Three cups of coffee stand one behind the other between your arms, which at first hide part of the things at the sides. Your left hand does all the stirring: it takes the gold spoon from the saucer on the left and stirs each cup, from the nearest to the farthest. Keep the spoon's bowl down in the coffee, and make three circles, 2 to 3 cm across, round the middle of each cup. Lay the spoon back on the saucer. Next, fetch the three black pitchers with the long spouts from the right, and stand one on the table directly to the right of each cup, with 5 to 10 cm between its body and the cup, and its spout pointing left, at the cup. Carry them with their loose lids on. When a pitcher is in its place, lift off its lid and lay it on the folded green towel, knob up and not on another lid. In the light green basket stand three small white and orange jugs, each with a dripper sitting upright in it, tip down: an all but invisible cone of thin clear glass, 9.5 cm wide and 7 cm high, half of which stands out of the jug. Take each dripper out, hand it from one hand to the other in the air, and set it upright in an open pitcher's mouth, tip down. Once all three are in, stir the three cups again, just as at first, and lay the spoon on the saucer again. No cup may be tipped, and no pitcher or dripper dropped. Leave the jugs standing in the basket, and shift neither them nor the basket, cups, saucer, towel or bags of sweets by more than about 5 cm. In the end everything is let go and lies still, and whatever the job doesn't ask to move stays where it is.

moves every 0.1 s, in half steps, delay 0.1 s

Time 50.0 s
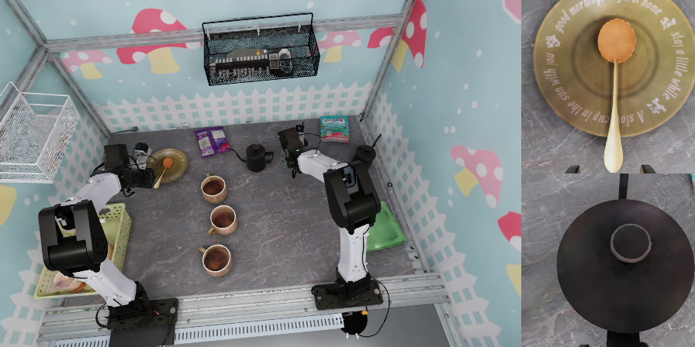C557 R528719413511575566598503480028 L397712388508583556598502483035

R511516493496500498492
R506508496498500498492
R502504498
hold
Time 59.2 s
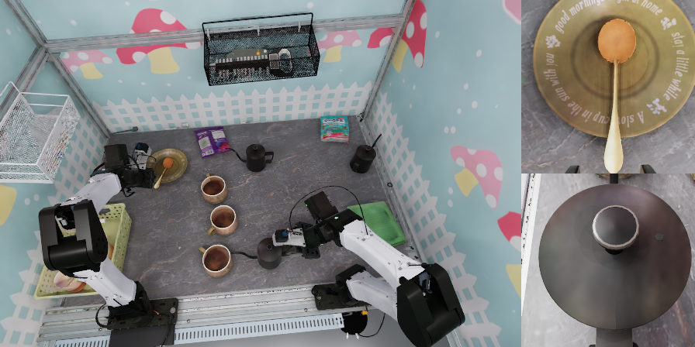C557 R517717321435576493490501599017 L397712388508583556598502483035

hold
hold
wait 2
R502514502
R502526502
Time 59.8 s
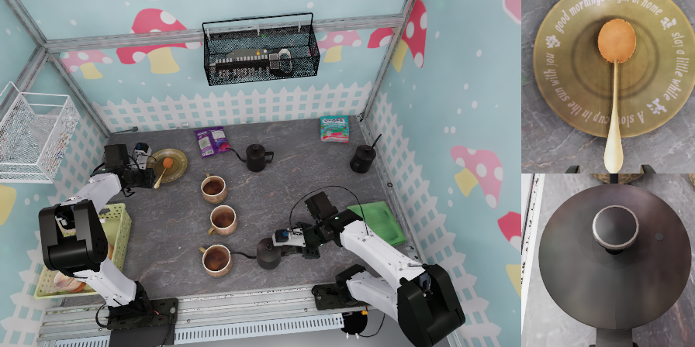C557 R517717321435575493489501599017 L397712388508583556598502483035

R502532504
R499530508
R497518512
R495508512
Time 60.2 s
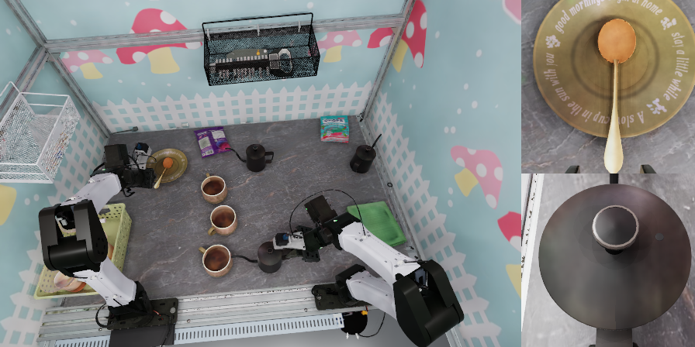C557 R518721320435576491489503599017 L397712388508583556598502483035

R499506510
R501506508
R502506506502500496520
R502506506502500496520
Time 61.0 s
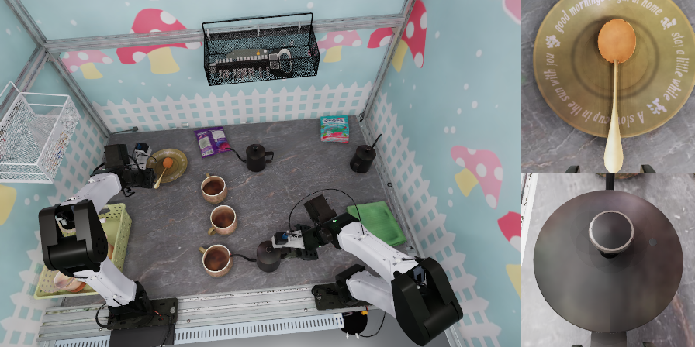C557 R516721321433574493488500599036 L397712388508583556598502483035

R506488500
R506468498
R496436498
R484410499
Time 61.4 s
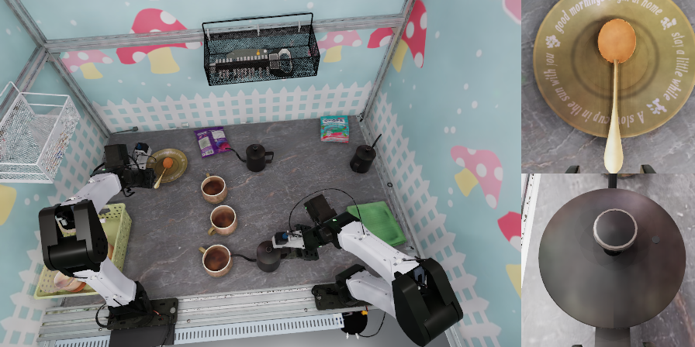C557 R517719321434575493489500599036 L397712388508583556598502483035

R467424491
R461454485492504495500
R465480485490508493500
R478490498492510493500
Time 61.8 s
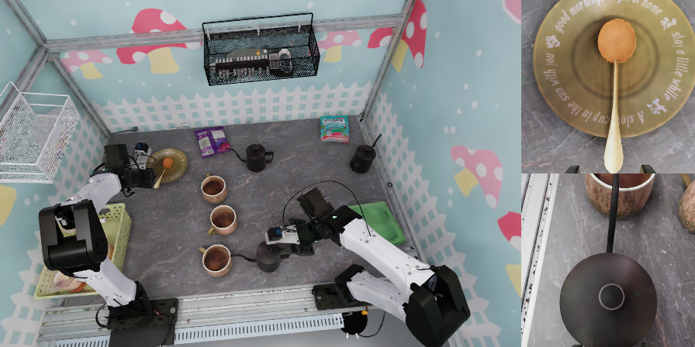C557 R511709320434574491485498599036 L397712388508583556598502483035

R477494508498510498500
R475498512500510500500
R473500510502506500500
R475502510502506500500
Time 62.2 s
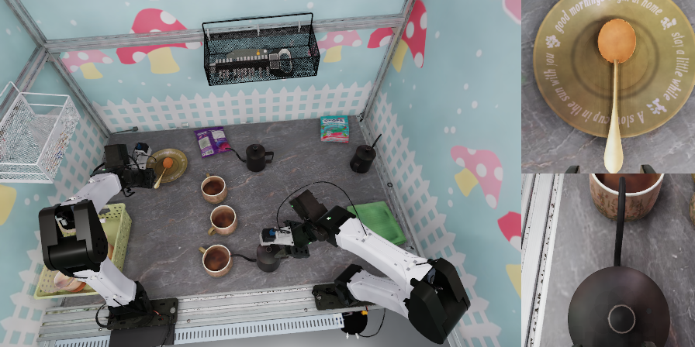C557 R507709318435575490487502599036 L397712388508583556598502483035

R479502510504506500500
R481504511504506500500
R483506509504506500500
R483512507
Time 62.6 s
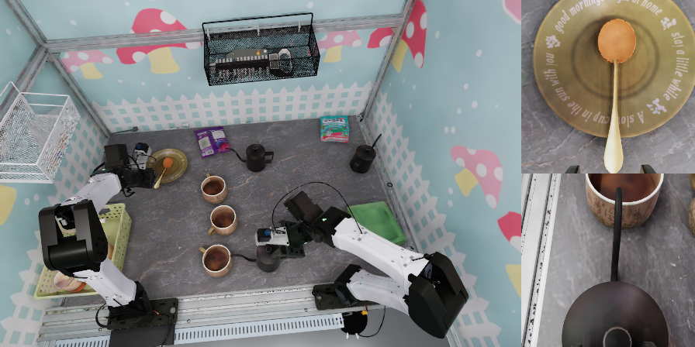C557 R505710319435575491487501599036 L397712388508583556598502483035

R490512505
R494510506
R498506506
R498504504
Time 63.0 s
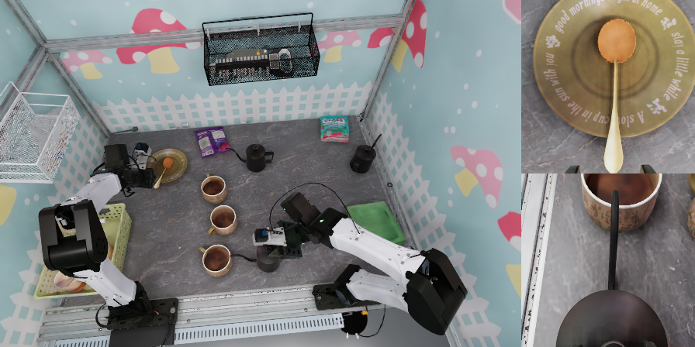C557 R503711319435575492488501599036 L397712388508583556598502483035

R498504502
R500504502
R500504502
hold
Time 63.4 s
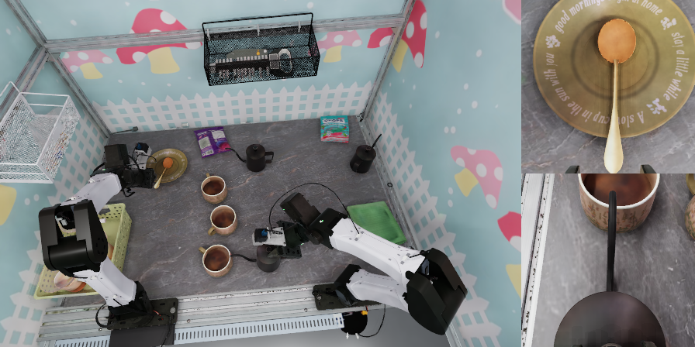C557 R503711319435576492489500599036 L397712388508583556598502483035

hold
hold
hold
hold
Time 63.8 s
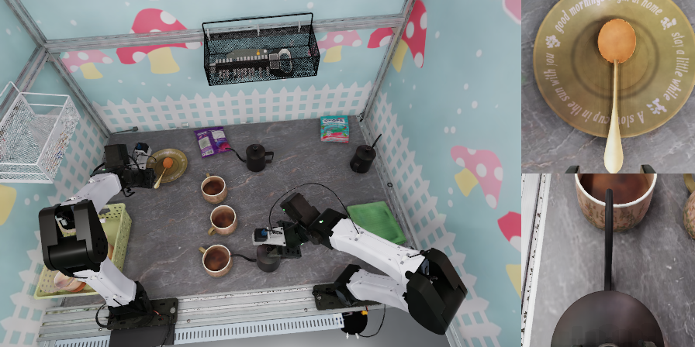C557 R503711320435576493490500599036 L397712388508583556598502483035

R500500498500498500485
R500500498500500500484
R500500498500500500491
hold
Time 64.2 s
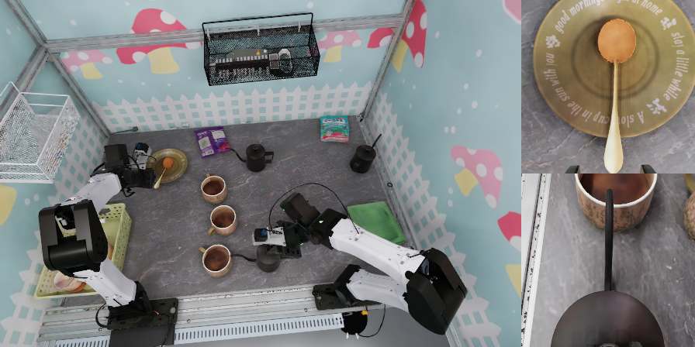C557 R503711319435576493490500599021 L397712388508583556598502483035

hold
hold
R500498500500500502480
R500498502500500502480
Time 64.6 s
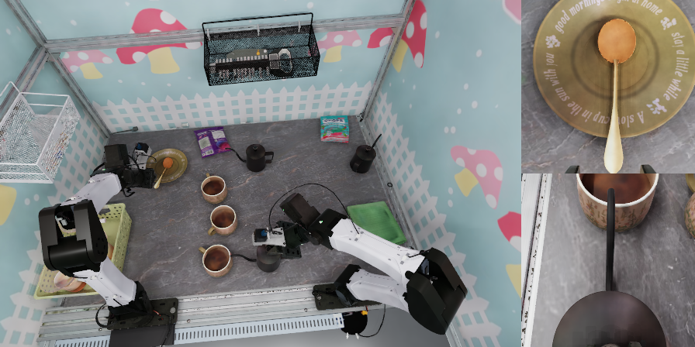C557 R503711319435576493490500599016 L397712388508583556598502483035

R500498500500500500486
R500498500500500500486
R500498500500500502486
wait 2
R500484500
R500470500
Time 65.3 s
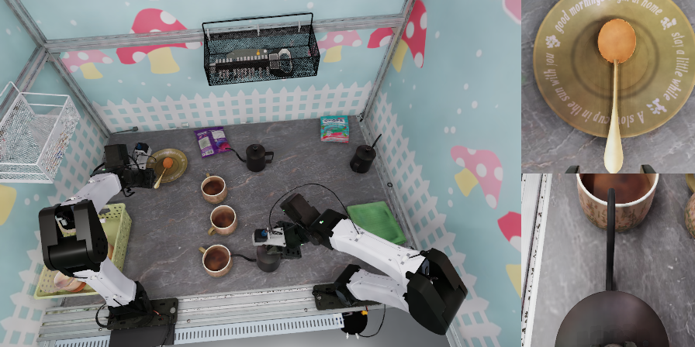C557 R503711319435576493490500599015 L397712388508583556598502483035

R500456500
R496442502
R496444502
R498452500
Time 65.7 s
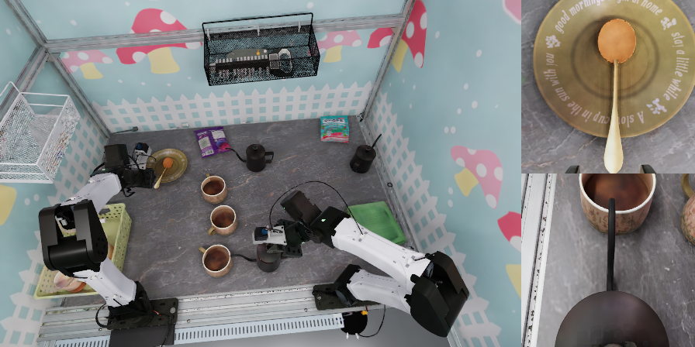C557 R503705319435575494490500599015 L397712388508583556598502483035

R500470498
R500480498
R498484500
R496482502
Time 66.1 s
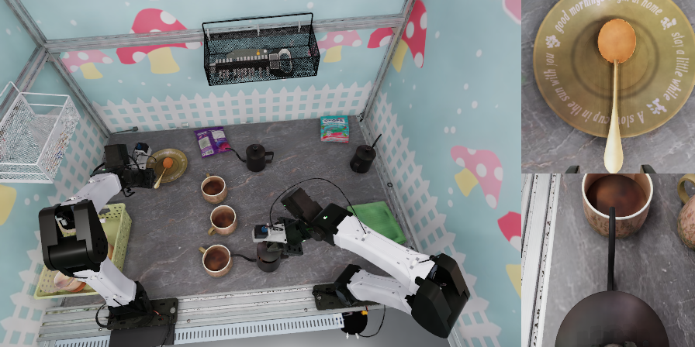C557 R504704319436576493490501599015 L397712388508583556598502483035

R496482502
R494480504
R496484504
R496490502
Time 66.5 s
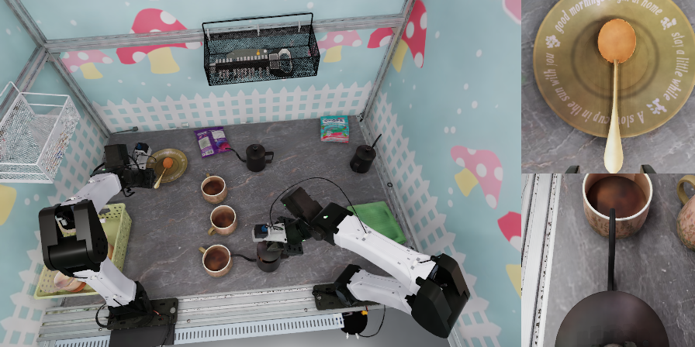C557 R503702319435576493490500599015 L397712388508583556598502483035

R498496498
hold
hold
hold
hold
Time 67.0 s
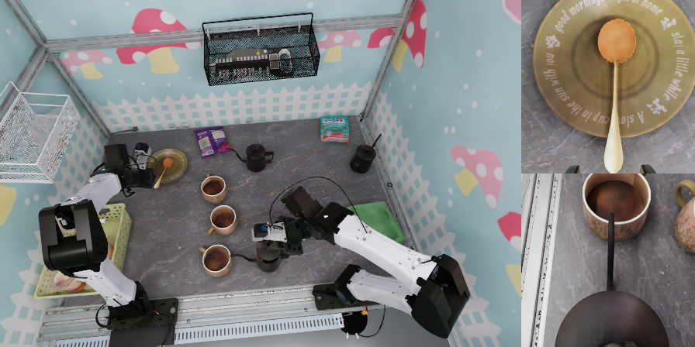C557 R503702319435576493489500599015 L397712388508583556598502483035

hold
R517490507500508500490
R535482515500518500490
R560486523500530498490
R574498526498536498490
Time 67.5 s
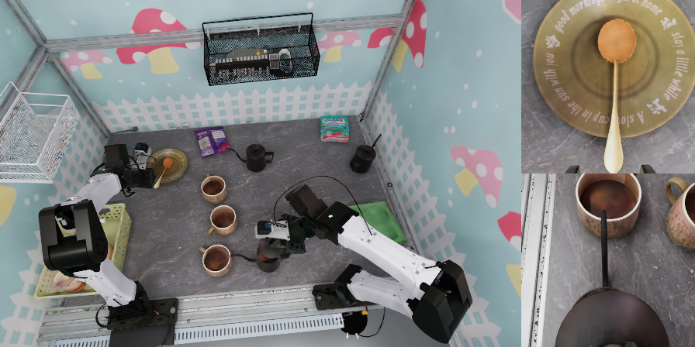C557 R507699322433574499497499600015 L397712388508583556598502483035

R567510519494532496490
R571526513492534493490
R577538510488534493490
R568538505490528493490
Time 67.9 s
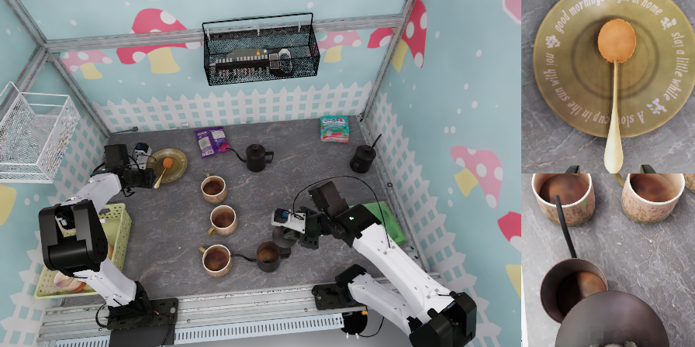C557 R517697327433573513516497599015 L397712388508583556598502483035

R571534509490530493490
R571532509492530495490
R562534505490526495490
R564534505490528495490
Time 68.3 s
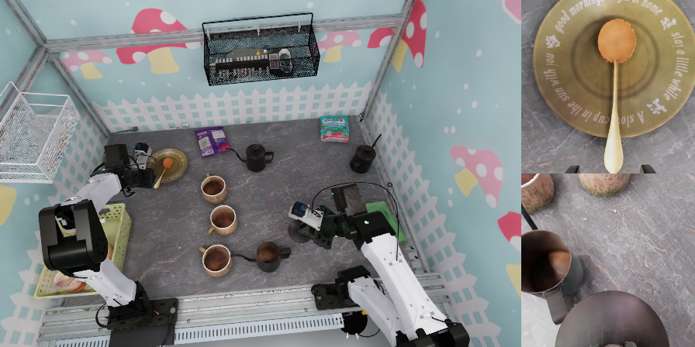C557 R530698332440574530541497591016 L397712388508583556598502483035

R566532505492528497490
R558530504492526497490
R562532505492528499490
R562532505492526499490
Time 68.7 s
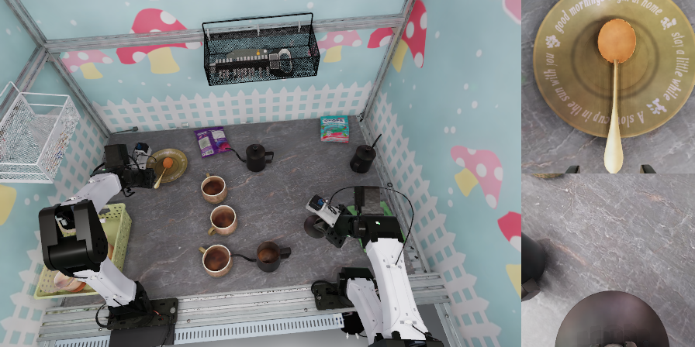C557 R540700335446575539555497583016 L397712388508583556598502483035

R556530502492524499490
R558530504492526501490
R560532507492526501490
R554532506492524503490
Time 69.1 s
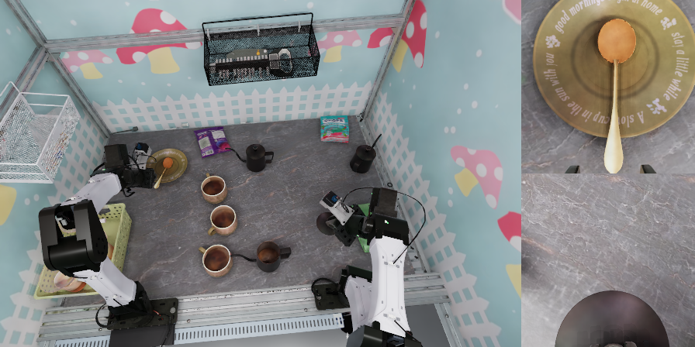C557 R552701338456575550572496570016 L397712388508583556598502483035

R558532508492526503490
R561530511494528504490
R553528510496526504490
R561528513498530502490
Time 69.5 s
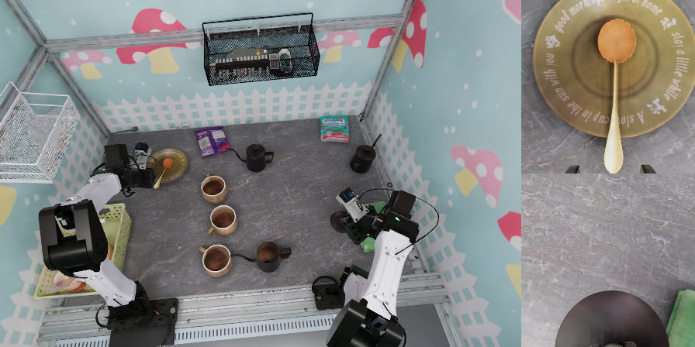C557 R561703340464576555582498557016 L397712388508583556598502483035

R565530515498532502490
R559530514498528504490
R565530515496532504490
R571530517496536504490
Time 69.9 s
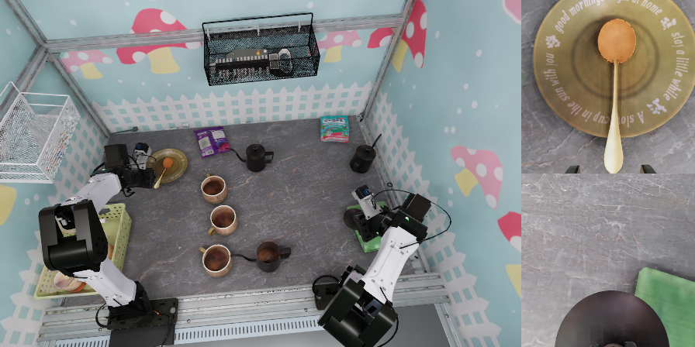C557 R573704343475575561591497541016 L397712388508583556598502483035

R565528513496534504490
R573530514496538504490
R581532514496540502490
R573530512496538500490
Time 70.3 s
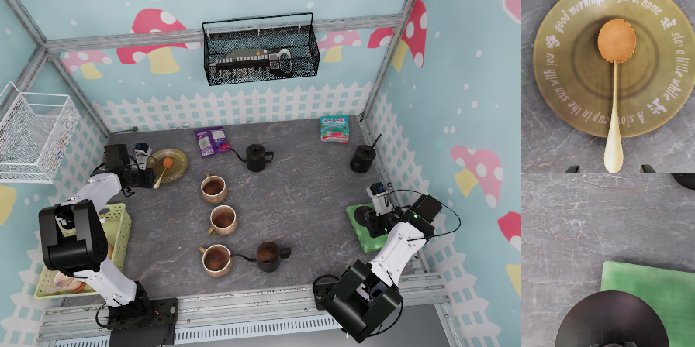C557 R583707346484574565597500524016 L397712388508583556598502483035

R579532514496540500490
R585534514496542500490
R579536510496540502490
R574544508496538500490
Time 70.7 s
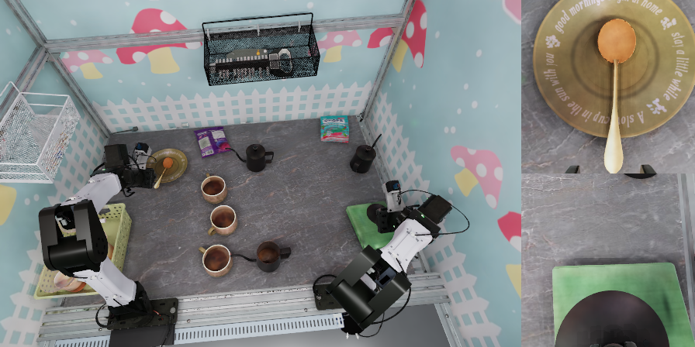C557 R594709349495575566600501506016 L397712388508583556598502483035

R562548507496532498490
R554554504496528500490
R538558501496522500490
R526552498496516498490
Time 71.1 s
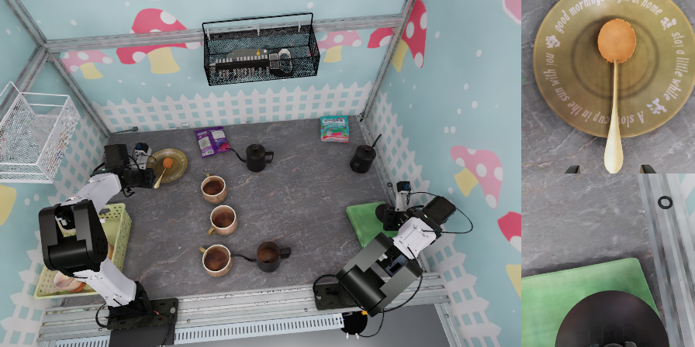C557 R601714351503574567600502494016 L397712388508583556598502483035

R516548495496510498490
R512542495496508498490
R511536493496506498490
R507536490494506498490
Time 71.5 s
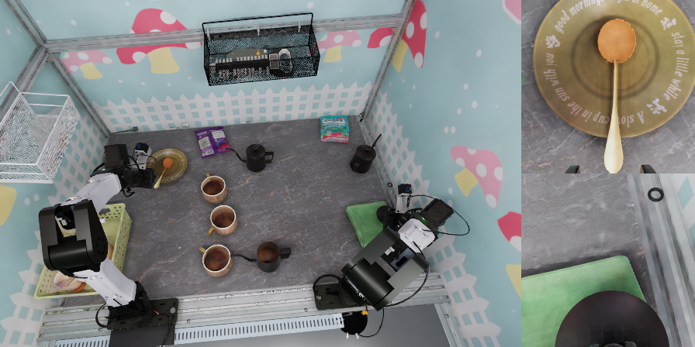C557 R603718352505574567600501492016 L397712388508583556598502483035

R505538490494506498490
R503542490494506500490
R503544488494506502490
R503536488494504500490
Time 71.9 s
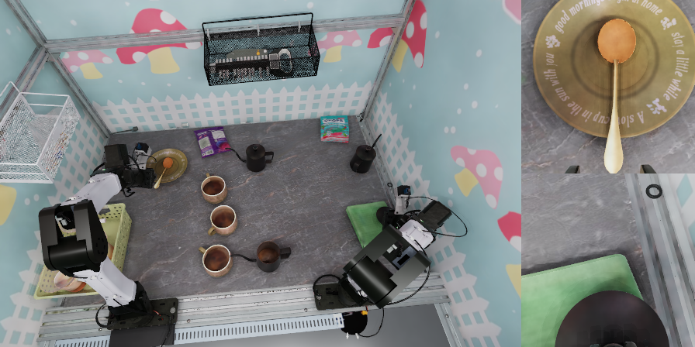C557 R603720352505574567600501491016 L397712388508583556598502483035

R501528490494504500490
R501524490494504500490
R499524488494504500490
R499524488494504502522
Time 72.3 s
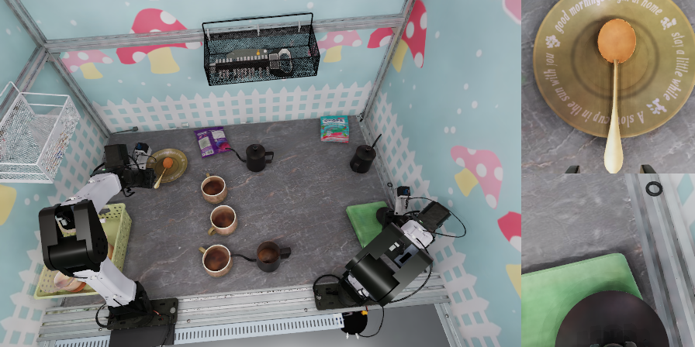C557 R604721352506573568600500491016 L397712388508583556598502483035

R499524488492504501522
R499522490494504502518
R501516492494504500500
R498510494
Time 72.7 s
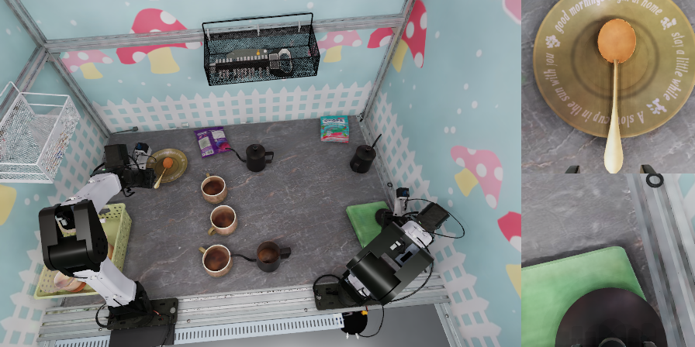C557 R603724351506575566599500490036 L397712388508583556598502483035

R500502498
hold
hold
hold
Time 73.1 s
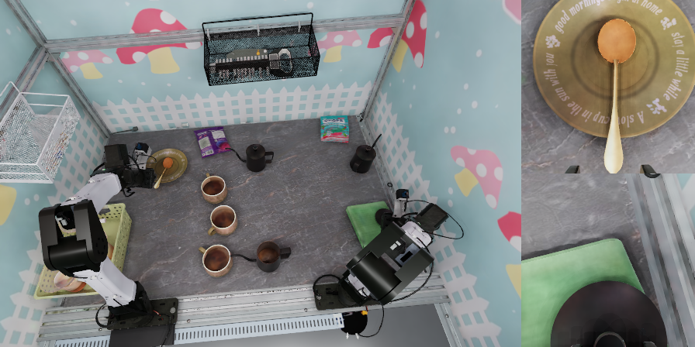C557 R604724350508576565599500488036 L397712388508583556598502483035

hold
R498478500
R498456500
R473432518502486500500
R453414541502474500500
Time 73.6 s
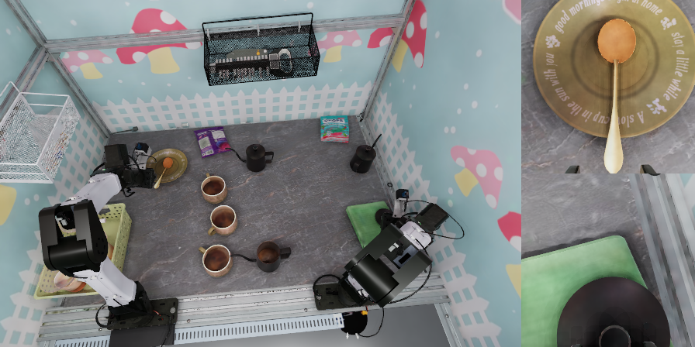C557 R603721350507576565599500489036 L397712388508583556598502483035

R428436553500464502500
R416462552498462504500
R416484544496464506500
R422486546498466504500
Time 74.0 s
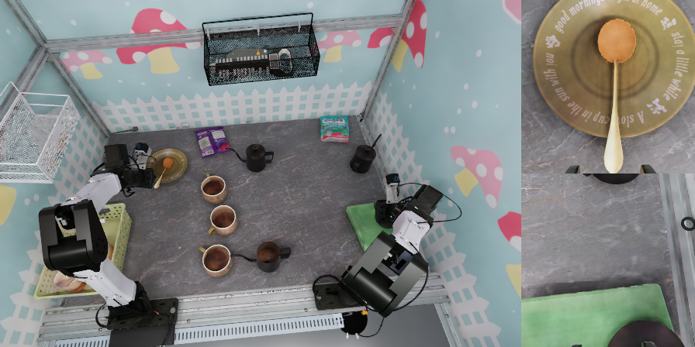C557 R592714359494576565600500509036 L397712388508583556598502483035

R428482553500466502500
R430482553502466500500
R430482555502466500500
R430480555502466500500
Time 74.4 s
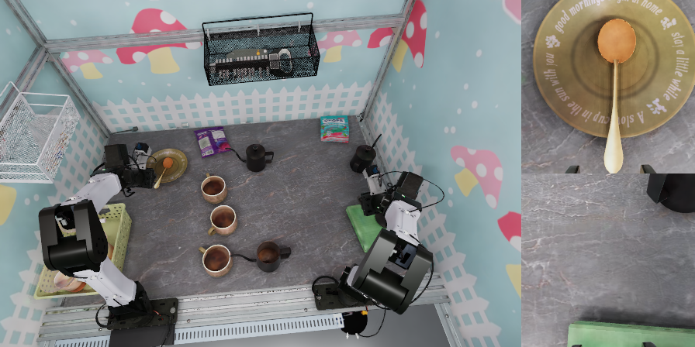C557 R581713365483576562597501526036 L397712388508583556598502483035

R432480557502466500500
R430478557502464500500
R428480557502464500500
R426482555502462500500
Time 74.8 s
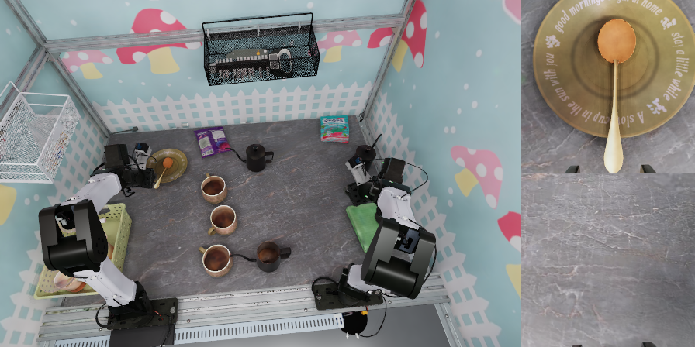C557 R569712375471577557590502544036 L397712388508583556598502483035

R424482552502462500500
R420482552502460502500
R418482550504460502500
R416484550504460502500
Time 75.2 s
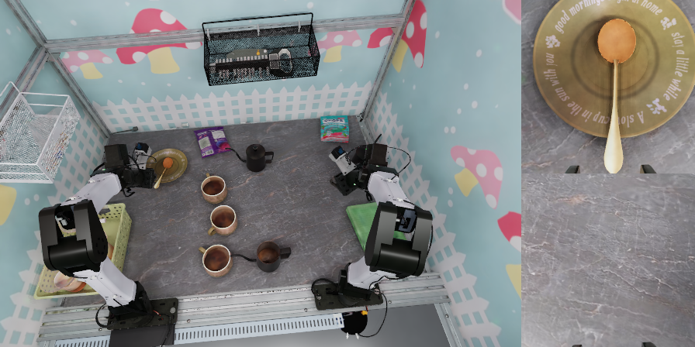C557 R558711383461577550580501560036 L397712388508583556598502483035

R416484548502458504500
R416484548502458504500
R414484548502458504500
R412486544502458504500
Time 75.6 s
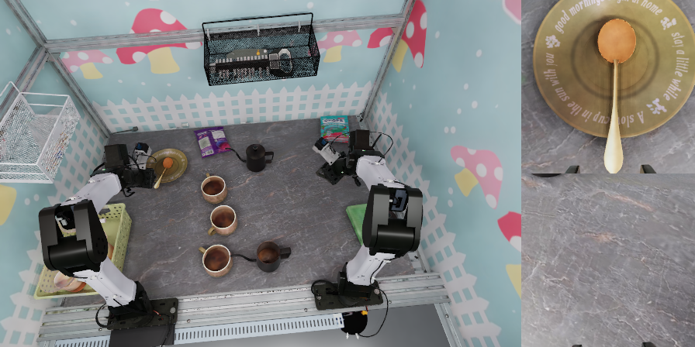C557 R547710392453577543568501574036 L397712388508583556598502483035

R411488541500456504500
R411490539500456504500
R411490537500456504500
R411492533498456504500
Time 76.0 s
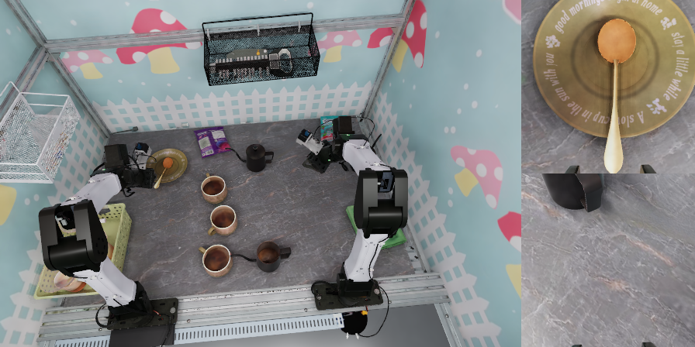C557 R535709402446577534552500585036 L397712388508583556598502483035

R411492531498456504500
R416494526498458506500
R424496518496462506500
R446498502494472506500
